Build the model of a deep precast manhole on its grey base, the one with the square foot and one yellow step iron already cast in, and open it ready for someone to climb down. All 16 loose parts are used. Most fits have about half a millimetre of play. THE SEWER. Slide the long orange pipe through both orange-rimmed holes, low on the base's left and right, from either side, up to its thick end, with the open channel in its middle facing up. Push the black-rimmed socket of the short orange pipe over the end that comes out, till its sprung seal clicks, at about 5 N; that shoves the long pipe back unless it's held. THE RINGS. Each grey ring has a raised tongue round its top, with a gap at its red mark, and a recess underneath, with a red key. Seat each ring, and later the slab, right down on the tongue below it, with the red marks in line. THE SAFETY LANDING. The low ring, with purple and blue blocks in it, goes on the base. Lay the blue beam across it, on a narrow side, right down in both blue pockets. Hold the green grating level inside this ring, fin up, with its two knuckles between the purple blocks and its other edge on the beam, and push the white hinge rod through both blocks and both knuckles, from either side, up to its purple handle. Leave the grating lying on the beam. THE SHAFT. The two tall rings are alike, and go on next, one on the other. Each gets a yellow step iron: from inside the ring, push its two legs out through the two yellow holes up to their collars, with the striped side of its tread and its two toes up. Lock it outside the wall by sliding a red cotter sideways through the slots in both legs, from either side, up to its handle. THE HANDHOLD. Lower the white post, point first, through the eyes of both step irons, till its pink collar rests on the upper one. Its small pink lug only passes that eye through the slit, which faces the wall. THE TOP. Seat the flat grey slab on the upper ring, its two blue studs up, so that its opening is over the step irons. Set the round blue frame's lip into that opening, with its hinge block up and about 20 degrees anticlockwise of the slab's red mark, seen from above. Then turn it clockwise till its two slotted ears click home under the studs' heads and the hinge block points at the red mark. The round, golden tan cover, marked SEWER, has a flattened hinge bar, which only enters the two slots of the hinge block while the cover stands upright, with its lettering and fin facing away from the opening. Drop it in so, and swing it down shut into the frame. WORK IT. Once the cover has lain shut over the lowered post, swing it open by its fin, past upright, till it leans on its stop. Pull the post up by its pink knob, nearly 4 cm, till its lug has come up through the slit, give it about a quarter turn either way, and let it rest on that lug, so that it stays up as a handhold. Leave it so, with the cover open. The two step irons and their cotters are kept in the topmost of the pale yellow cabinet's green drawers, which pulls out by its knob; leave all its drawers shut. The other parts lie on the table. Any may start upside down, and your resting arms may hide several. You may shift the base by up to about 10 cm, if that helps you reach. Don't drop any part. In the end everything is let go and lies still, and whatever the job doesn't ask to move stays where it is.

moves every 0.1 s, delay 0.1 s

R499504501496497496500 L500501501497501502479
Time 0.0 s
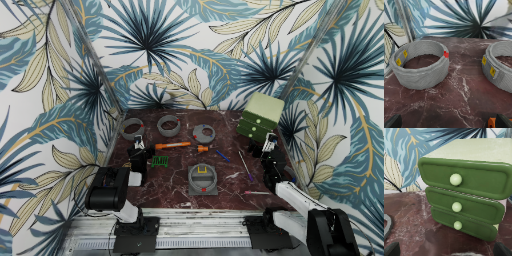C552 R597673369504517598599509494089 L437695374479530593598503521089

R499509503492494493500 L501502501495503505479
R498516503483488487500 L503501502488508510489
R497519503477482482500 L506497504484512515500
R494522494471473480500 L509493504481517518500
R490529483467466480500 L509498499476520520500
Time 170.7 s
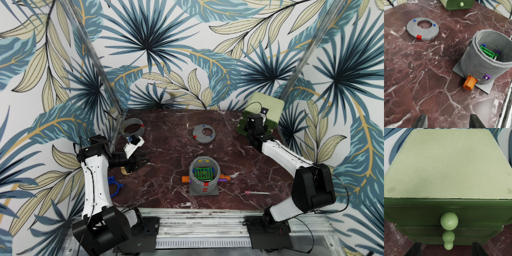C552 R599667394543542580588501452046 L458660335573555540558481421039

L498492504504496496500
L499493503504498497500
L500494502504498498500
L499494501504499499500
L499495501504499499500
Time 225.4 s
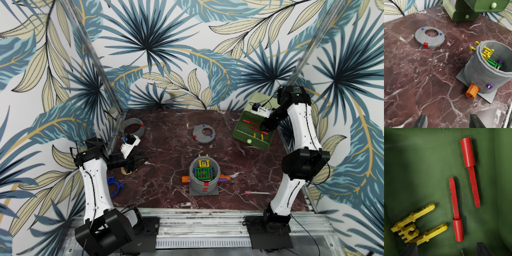C552 R604663384487596524560488579055 L457658336573550546561481424040

R501517513503488501500
R499511512503492502500
R499508510502495502500
R499508508501497502500
R499508507500498502500
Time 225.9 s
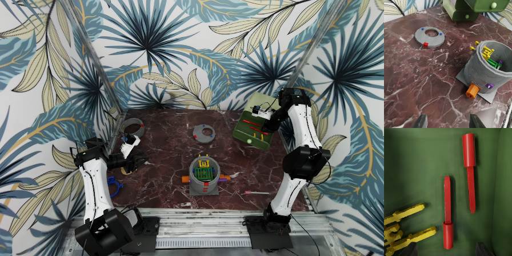C552 R605666386485596525551486585055 L457658336573550546561481424040

R500508506500498503500
R500507505
R499503503
hold
hold
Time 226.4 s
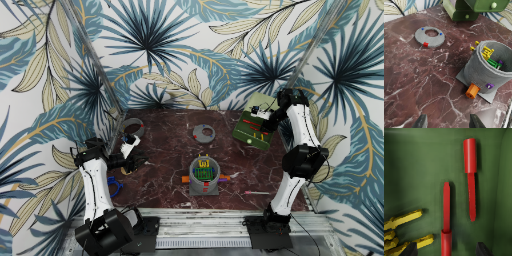C552 R604668387482595525549487586055 L457658336573550546561481424040

hold
hold
hold
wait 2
R499508502499501500480
R497515504498501500480
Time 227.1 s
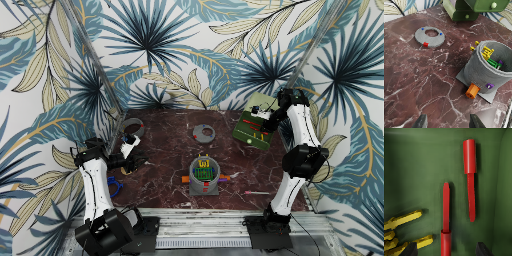C552 R604668388482595525549487586050 L457658336573550546561481424040

R496518504498501500490
R497518505
R498515506
R497512506
R497510507
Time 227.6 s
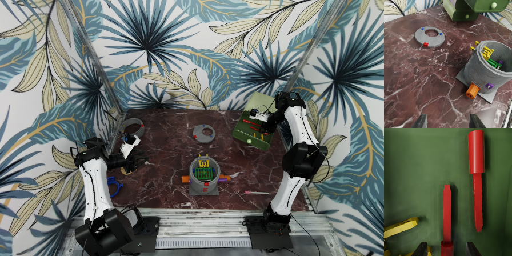C552 R604675388482596523549489586036 L457658336573550546561481424040

R496510506
R495508505
R495508504
R495509504
R495507503
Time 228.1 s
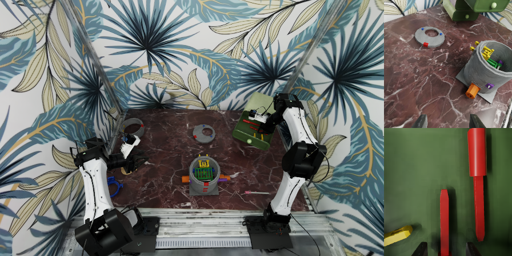C552 R604678389482596523550489586036 L457658336573550546561481424040

R496504503
R496502502
R496502501
R496502501
R496502501
